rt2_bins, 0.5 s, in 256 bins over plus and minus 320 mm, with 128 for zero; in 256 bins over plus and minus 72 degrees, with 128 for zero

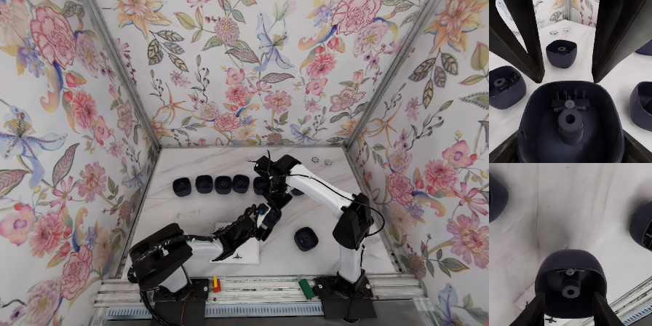R 274 -56 161, 1 -2 -100, -76 -65 1, 46. L 239 -21 118, 62 -69 -36, -75 -67 -1, 83. Camera -126 75 910, 64 -1 -77, -2 -100 0

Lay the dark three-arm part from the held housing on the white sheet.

0 126 128 114 130 127 129 134 128 128 128 128 128 128 60
